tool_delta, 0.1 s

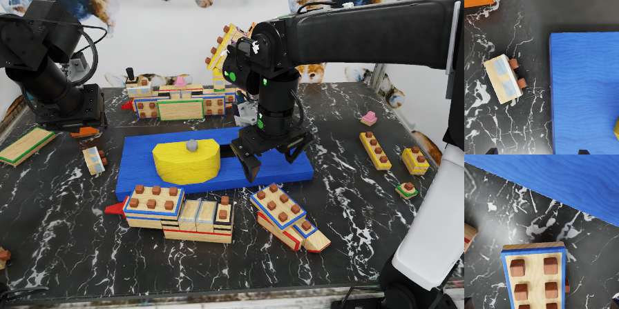R 72 392 402, 0 100 0, 85 0 52, 89. L -279 349 473, 1 88 47, 99 -6 10, 51. Camera 505, 0 67 74, 100 0 0

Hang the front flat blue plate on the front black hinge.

R497499504501499498501 L500500500500500500501
